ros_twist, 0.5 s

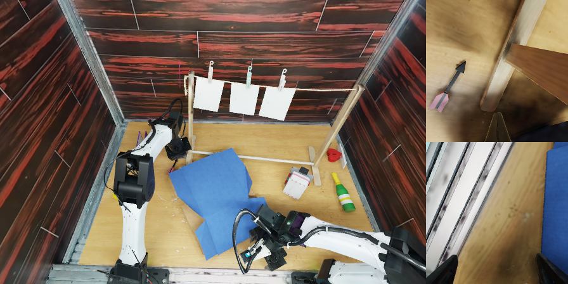R 90 -104 41, -13 28 -95, 89 45 1, 91. L 470 197 76, 17 -20 -97, 34 -91 25, 0. Camera -101 53 893, 63 2 -78, 3 -100 0

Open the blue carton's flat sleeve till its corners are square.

right_twist: {linear: {x: 0.000, y: -0.001, z: -0.001}, angular: {x: 0.00, y: 0.00, z: 0.00}}
right_gripper: {position: 0.091}
left_twist: {linear: {x: -0.001, y: 0.002, z: 0.002}, angular: {x: 0.01, y: -0.01, z: 0.00}}
left_gripper: {position: 0.001}
